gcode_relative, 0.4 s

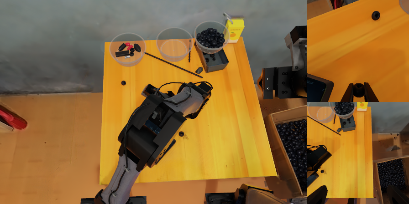R 274 -248 320, 50 0 -87, 0 -100 0, 92. L 345 62 19, 36 64 -68, 87 -49 0, 17. Camera 8 59 834, 40 0 -92, -4 -100 -2

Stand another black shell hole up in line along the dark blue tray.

T1 G91 G1 X0.0 Y0.0 Z0.0 A0.0 B0.0 C0.0 S92.0
T2 G91 G1 X0.4 Y-0.3 Z18.7 A-1.8 B-2.2 C0.0 S40.2
